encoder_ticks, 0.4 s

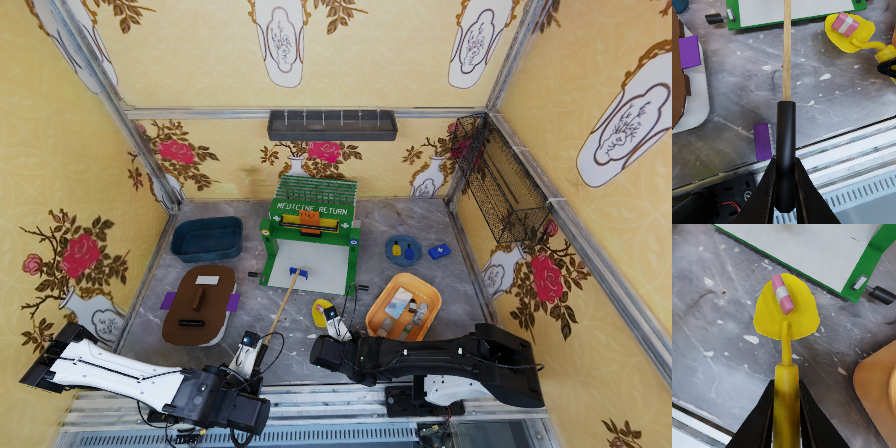R joints 76 71 33 -29 29 46, 140 -78 64, 56 21 -80, 40 -91 4, 23. L joints -103 62 42 -67 -34 -84, 55 130 115, 54 -16 -83, -31 -95 -2, 18. Camera -130 -64 895, 64 -2 -77, -2 -100 1
2918,2859,2426,1715,2383,2572,23,872,2749,2524,1281,1656,1092,18

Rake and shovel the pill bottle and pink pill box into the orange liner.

3068,2753,2485,1285,2526,3037,0,930,2592,2476,1312,1799,1428,0
